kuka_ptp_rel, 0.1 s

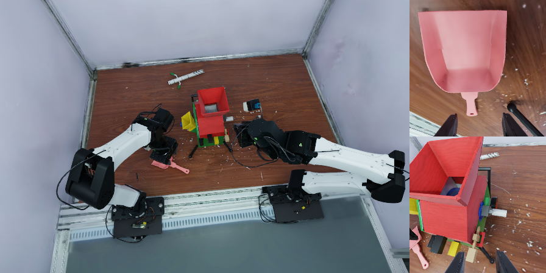R joints 64 51 48 -36 32 38, 196 -100 231, 77 35 -54, 28 -94 -22, 28. L joints -30 80 48 -56 12 -89, 173 167 60, -8 -21 -98, 86 -50 4, 42. Camera -199 45 936, 46 -2 -89, -9 -100 -2

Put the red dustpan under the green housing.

R: GRIP(28.4)
L: PTP_REL {A1 0.02, A2 0.12, A3 0.10, A4 -0.08, A5 0.11, A6 0.01}
L: GRIP(42.1)
